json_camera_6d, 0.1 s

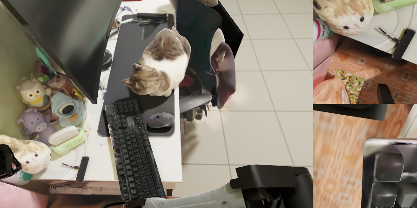R -23 342 568, 3 50 87, -33 -81 48, 2. L -359 160 474, -2 38 92, 94 -32 15, 36. Camera 695, -5 -54 -84
{"right": {"position": [-0.023, 0.342, 0.568], "rotation": [-0.942, 0.304, -0.140, -0.333, -0.811, 0.480], "gripper": 0.002}, "left": {"position": [-0.359, 0.160, 0.474], "rotation": [-0.353, -0.867, 0.351, 0.935, -0.320, 0.152], "gripper": 0.036}}

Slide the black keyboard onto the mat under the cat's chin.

{"right": {"position": [-0.023, 0.342, 0.568], "rotation": [-0.943, 0.301, -0.140, -0.331, -0.813, 0.479], "gripper": 0.003}, "left": {"position": [-0.359, 0.160, 0.474], "rotation": [-0.353, -0.868, 0.350, 0.935, -0.319, 0.153], "gripper": 0.036}}
